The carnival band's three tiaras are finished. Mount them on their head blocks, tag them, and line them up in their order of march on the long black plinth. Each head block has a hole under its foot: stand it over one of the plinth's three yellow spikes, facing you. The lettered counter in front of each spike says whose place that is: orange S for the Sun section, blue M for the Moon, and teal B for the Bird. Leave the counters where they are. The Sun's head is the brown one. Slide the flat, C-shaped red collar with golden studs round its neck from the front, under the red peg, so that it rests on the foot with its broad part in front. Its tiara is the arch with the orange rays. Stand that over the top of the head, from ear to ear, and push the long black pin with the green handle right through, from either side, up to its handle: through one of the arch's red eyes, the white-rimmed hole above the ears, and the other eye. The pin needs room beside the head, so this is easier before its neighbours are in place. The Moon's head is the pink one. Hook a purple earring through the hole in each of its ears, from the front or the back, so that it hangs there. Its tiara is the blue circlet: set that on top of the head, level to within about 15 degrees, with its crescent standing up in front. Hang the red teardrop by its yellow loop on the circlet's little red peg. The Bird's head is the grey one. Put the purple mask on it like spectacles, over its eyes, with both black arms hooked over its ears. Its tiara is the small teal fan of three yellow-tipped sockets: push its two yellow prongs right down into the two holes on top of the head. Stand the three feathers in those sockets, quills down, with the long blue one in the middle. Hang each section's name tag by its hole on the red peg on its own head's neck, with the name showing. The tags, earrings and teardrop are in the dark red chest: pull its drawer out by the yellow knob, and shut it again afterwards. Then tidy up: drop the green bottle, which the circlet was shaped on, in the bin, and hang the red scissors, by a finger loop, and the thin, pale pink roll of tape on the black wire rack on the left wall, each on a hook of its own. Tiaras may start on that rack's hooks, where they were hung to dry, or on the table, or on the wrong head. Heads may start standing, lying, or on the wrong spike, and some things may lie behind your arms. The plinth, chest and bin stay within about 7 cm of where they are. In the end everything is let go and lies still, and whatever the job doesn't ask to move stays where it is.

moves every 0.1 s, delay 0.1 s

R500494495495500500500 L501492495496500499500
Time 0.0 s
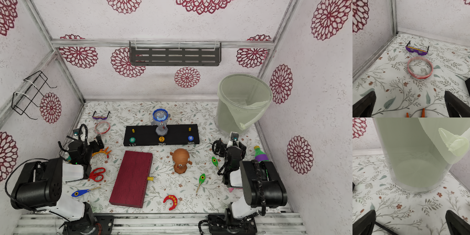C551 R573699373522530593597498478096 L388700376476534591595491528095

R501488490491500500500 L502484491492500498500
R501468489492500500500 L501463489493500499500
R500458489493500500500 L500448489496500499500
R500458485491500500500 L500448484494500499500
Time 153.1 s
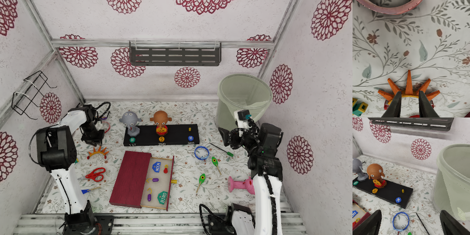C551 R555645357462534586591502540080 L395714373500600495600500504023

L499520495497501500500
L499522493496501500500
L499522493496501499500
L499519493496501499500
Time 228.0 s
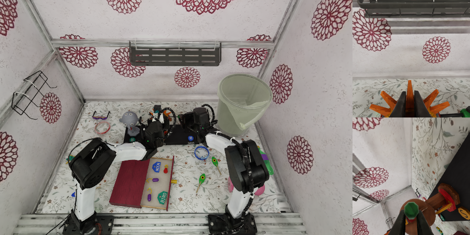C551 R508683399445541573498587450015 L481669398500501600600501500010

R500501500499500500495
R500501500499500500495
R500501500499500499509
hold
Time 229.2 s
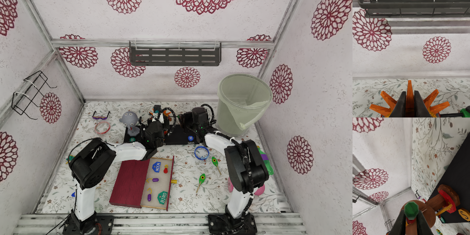C551 R508683400448542574499587450015 L481669398500501600600501500010

R484498496
R482498495501500500500
R482498495
R483498495
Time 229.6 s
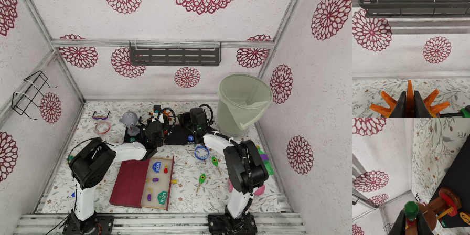C551 R508683400452543577499587451015 L481669398500501600600501500010

R483498495500497502500
R483498494500496503500
R483498494500496503500
R483498494500496503500
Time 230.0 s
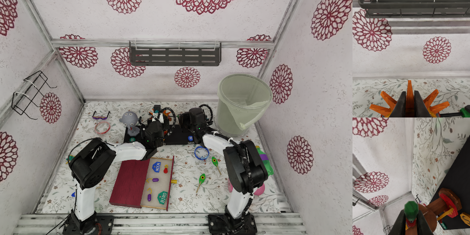C551 R508683400453543577499587452015 L481669398500501600600501500010

R484498494500496503500
R484498495500496503500
R484498494500495503500
R484498494500495503500
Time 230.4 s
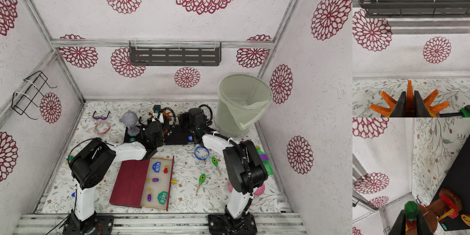C551 R508683400454543578499587452015 L481669398500501600600501500010

R484498494500495503500
R484498494500494503500
R484498494500494503500
R484498494500494503500
R485498495500494503500
R485498495500495503500
R486498495500495502500
R486498495500495502500
R487498495500495502500
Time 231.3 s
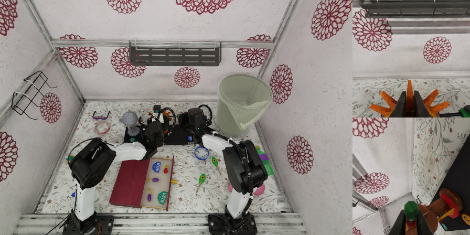C551 R505683399452542577499587451016 L481669398500501600600501500010

R496499498500497502500
R509500502 L498500502
R511501504 L498500502
R511501504500503499500 L498500502
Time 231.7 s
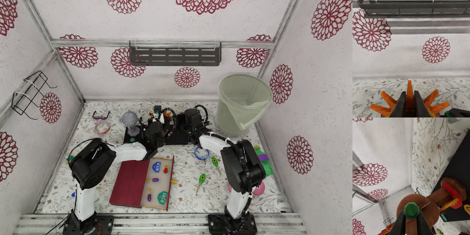C551 R500682398446541574499587451016 L482669397500501600600501500010

R511501504500503498500 L499499501
R509501503501503498500 L499500501
R508501502501503498500
R508501502501503498500
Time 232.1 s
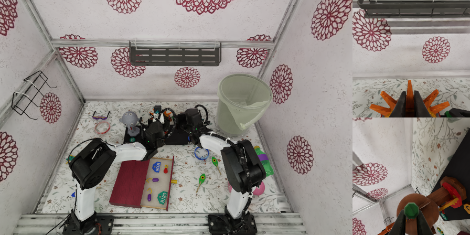C551 R501682398446541573499587451016 L482669397500501600600501500010

R508501502501503498500
R507501502500503498500
R505501501
R505501501
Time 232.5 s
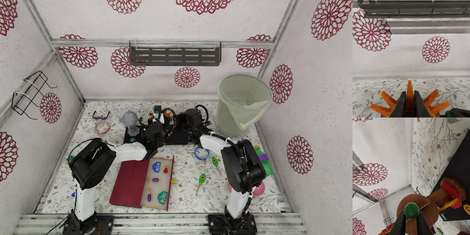C551 R501682398446541574499587451016 L482669397500501600600501499010

R505501501
R504501501
R504500500
R503500500
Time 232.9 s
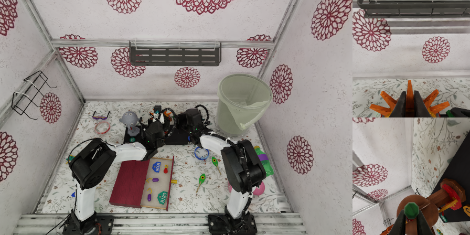C551 R502682398448541575500587451016 L482669397501501600600501499010

hold
hold
hold
hold
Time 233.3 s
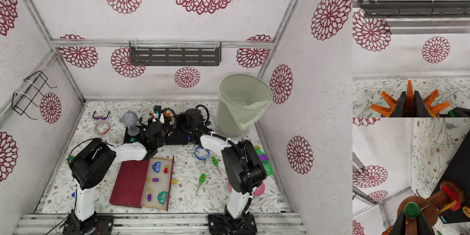C551 R502682398449542575500587451016 L482669397501501600600501499010

R497501499500501500500
R495501499500502499500
R492501499499501500500
R490501499499500501500
R491500499
R489500500
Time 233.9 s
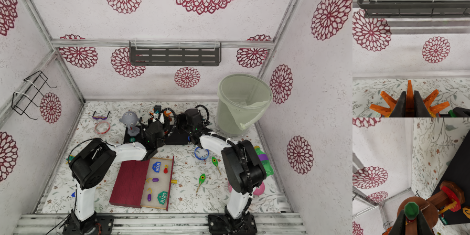C551 R502682398450542576499587451016 L482669397500501600600501500010

R487499501
R485499501
R482500500500498501500
R483500500
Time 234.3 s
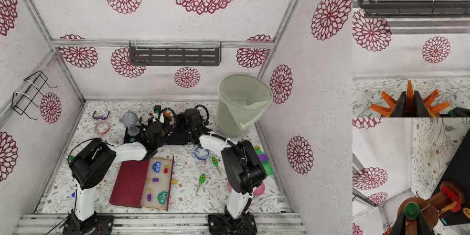C551 R502682398451543576500587451016 L481669397500501600600501500010

R484500501501497502500
R485500501501497502500
R486500501501497502500
R486500501501497502500
R486500501501497502500
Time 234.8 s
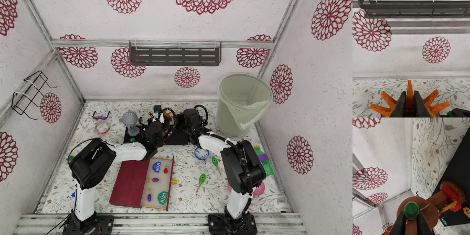C551 R501682398452543576500587451016 L481669397500501600600501500010

R487500501501497502500
R491500501500498502500
R494499500
R497499500
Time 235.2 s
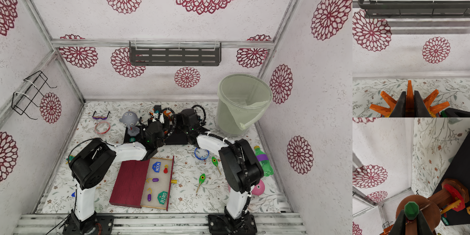C551 R498682398450542576500587451016 L481669397500501600600501500010

hold
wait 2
R499500500501501500500
R497501499501502499500
R498501499
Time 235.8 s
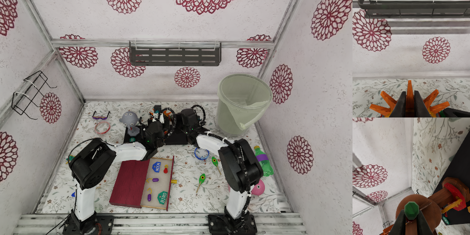C551 R498683398450542576499587451016 L481669397500501600600501500010

R498501499
hold
hold
hold
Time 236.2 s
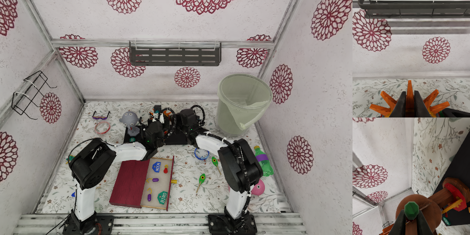C551 R498682398451542576499588452016 L481669397500501600600501500010

R499501499
hold
hold
hold
hold
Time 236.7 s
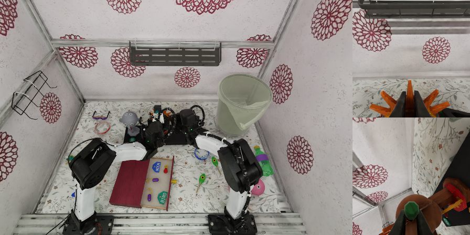C551 R498682398451542577499588452016 L481669397500501600600501500010

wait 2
R499501499500500500526 L500500500500500501514
R499501499500500500526 L500500500500500501509
R501500500500500500515 L500500500500500501506
R504498502
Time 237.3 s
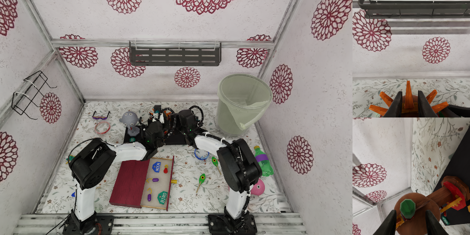C551 R496683398450542576500587451041 L481669397500501600600501500018

R505498502
R503498501
R503498501
R503498501
R502498501
R502497501
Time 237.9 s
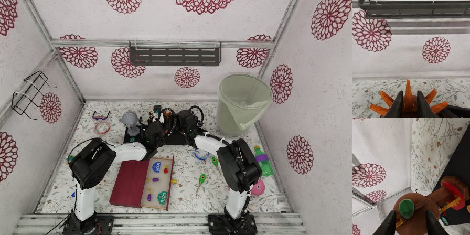C551 R496684398451542576500587451041 L481669397500501600600501500018

R501497501
R501497501
R500497500
R500497500
R500497500
R500497500
R500498500
R500498500
R500498500
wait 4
R505495494 L500500492500499499500
R510492488 L500500484
R514490482499500499500 L497501474499499499500
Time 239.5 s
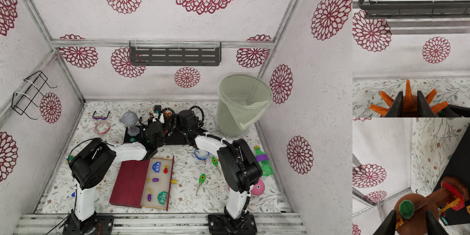C551 R498683396451542576500587451041 L482670397501501600600502499018

R515489481 L496498465499500499500
R518494474496499497500 L487489460499502498500
R522502468493498495500 L480481458498503497500
R523507467492498494500 L477480462498503497500
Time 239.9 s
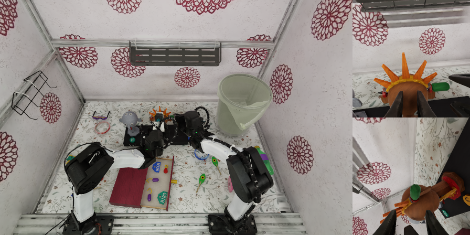C551 R503677390450541577499588452041 L481673385505505600600505495018

R525509466491498493500 L474484468496504498500
R527512465489497493500 L472491472494505500500
R530515462488497492500 L470497473492507501500
R522516471489497493500 L478499480493506501500
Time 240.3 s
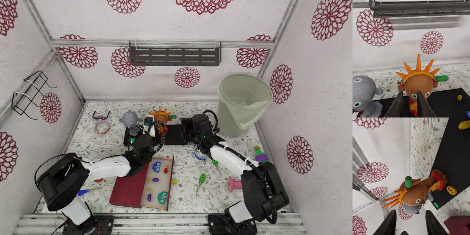C551 R512674380451546574502586449041 L472667375510508599599504490018

R522518470489497493500 L474499485492506501500
R524520468488496492500 L472501486491506502500
R532521463487496491500 L465502483490508503500
R524517470489497493500 L474500485492506502500
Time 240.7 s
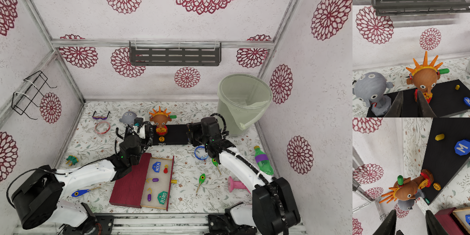C551 R521675372453552571506583444041 L463664371516514598599504484018

R523518470489496493500 L475500486492507501500
R524522467487495493500 L474504487491508502500
R531524463486495492500 L466504485490509503500
R522520469488496494500 L475503487492507502500
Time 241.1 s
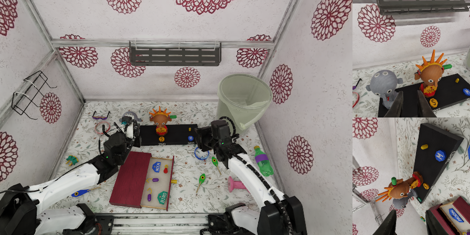C551 R530675365455557569510579440041 L453661368520519596598503479018

R521521468487495494509 L478501485492509501500
R523523466486494494509 L477504485491510502500
R531523462485495493505 L469501484490510502500
R521520468488495494500 L478499486493509502500
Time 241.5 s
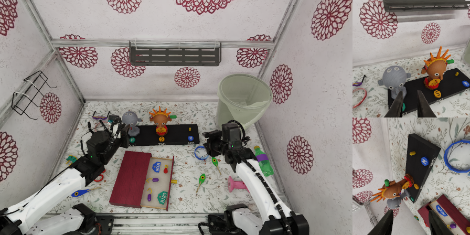C551 R539676358458563565514575436049 L442659365525524594597501474018

R519520466487493495514 L482496484494511501500
R521521465486493495514 L481491483494512501500
R529521462485494495507 L472484481495511500500
R518516468488494496500 L483483484497510500500
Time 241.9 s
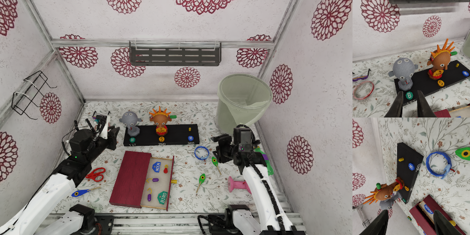C551 R549679351461570560518570431062 L431658361529530591595499469018

R516513468489492496515 L487484483497511500500
R518510467489492496515 L484488482495511500500
R527509464488493496508 L472485481496509500500
R528508463488493496515 L474481483498507500500
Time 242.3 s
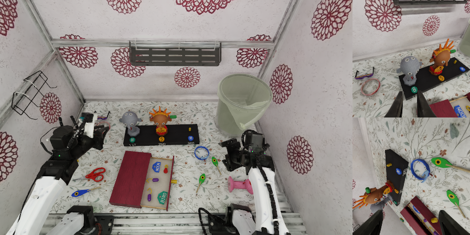C551 R559682344465575556522564427077 L421653359533534588594497466018

R526509461488491497515 L482482486499506501500
R524510461487491498509 L485484489500505501500
R510509469489491500500 L493490492499504501500
R509508470489491500500 L498496494499503500500
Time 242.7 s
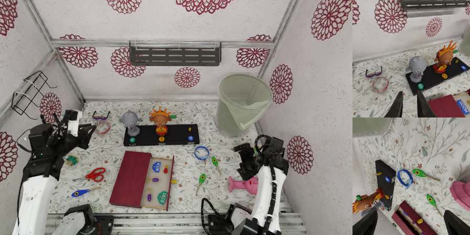C551 R572683336472581551526557422091 L413648356533534588594498466018

R512508469489491500500 L504498495499504500500
R524508467488494500500 L504497497500503500500
R514507473489494501500 L503497497
R513509472489493500500 L503496498
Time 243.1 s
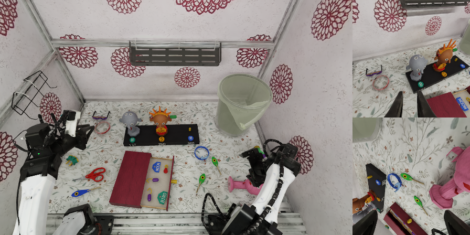C551 R581685329475585546530552420091 L414649355535535587593497463018

R515510470488494500500 L502495498
R524512467487496499500 L501496499
R516510472488496501500 L500497499
R512512474488495501500
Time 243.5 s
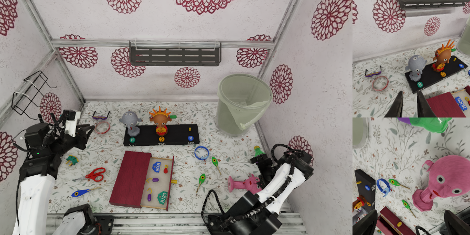C551 R590687323480590540533544417091 L414648355536534587593498462018

R510513476489496502500
R511514477489498503500
R509513480490498503500
R506511483491497503500
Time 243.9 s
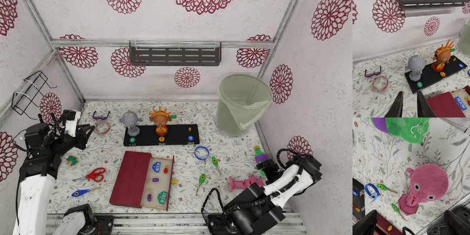C551 R596691318483593534535538414091 L414648355536534587593498462018

R502508487493498504500
R498509488493499505500
R496509490494499506500
R494511490493500507500
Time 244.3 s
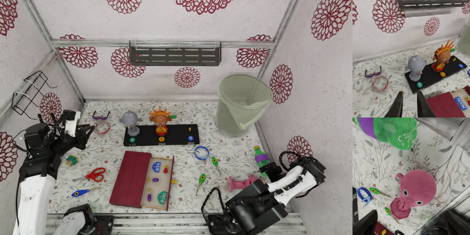C551 R600692316486594531537534414091 L414647355536534587593498462018

R493512490493500508500
R491514489493500509500
R490514489493501509500
R489512490494500509500
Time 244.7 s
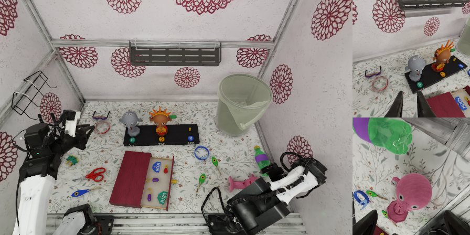C551 R602694315487595530536532413091 L414647355536534587593498462018

R488509491494500509500
R487507492495500509500
R486507492495500510500
R485507492495500510500
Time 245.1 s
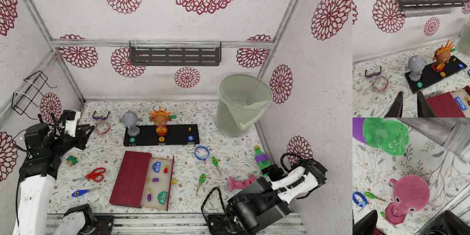C551 R603695315488595529536532412091 L414647355536534587593498462018

R485507492495499510500
R486505493495499509500
R488503494496500507500
R491501495498500504500
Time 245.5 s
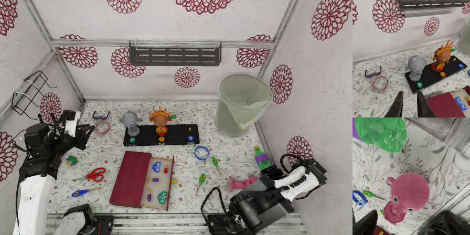C551 R601697314482595526535531411091 L414647355536534587593498462018

R494500497
R496500499
hold
hold
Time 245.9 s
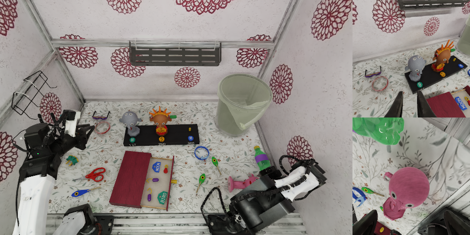C551 R599697313480595525534531411091 L414647355536534587593498462018

hold
R502510507501500498500
R503520513501501497500
R504518512501501497500
R505519513502501497500
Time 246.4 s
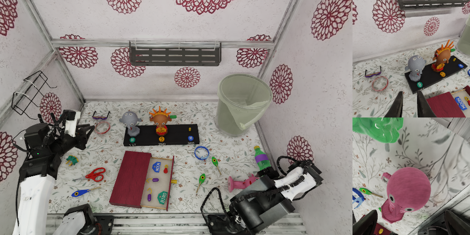C551 R597701314479595525535531411091 L414647355536534587593498462018

R506519513502502497500
R503522512
R503519511
R505515510501501498500
